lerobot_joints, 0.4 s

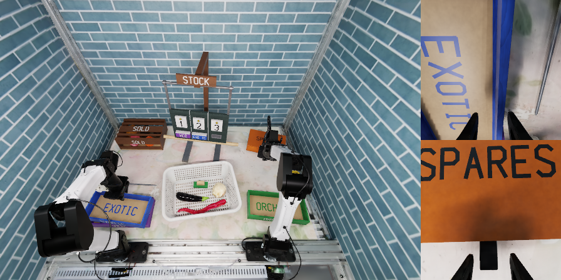R joints -7 117 76 -18 5 8, 483 -382 38, 49 -15 -86, -29 -96 0, 41. L joints 11 81 54 -64 0 -73, 218 343 91, 0 -1 -100, 99 -12 0, 34. Camera -126 -51 893, 64 -1 -76, -1 -100 1
{"right_j1.pos": -7.4, "right_j2.pos": 117.2, "right_j3.pos": 76.3, "right_j4.pos": -18.2, "right_j5.pos": 5.3, "right_j6.pos": 7.9, "right_grip.pos": 44, "left_j1.pos": 10.9, "left_j2.pos": 80.5, "left_j3.pos": 54.1, "left_j4.pos": -63.9, "left_j5.pos": 0.5, "left_j6.pos": -72.6, "left_grip.pos": 37}

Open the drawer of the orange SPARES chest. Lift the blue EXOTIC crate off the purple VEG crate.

{"right_j1.pos": -7.5, "right_j2.pos": 119.2, "right_j3.pos": 77.1, "right_j4.pos": -16.1, "right_j5.pos": 4.8, "right_j6.pos": 7.3, "right_grip.pos": 43, "left_j1.pos": 10.1, "left_j2.pos": 81.1, "left_j3.pos": 51.8, "left_j4.pos": -59.9, "left_j5.pos": 0.3, "left_j6.pos": -72.3, "left_grip.pos": 36}
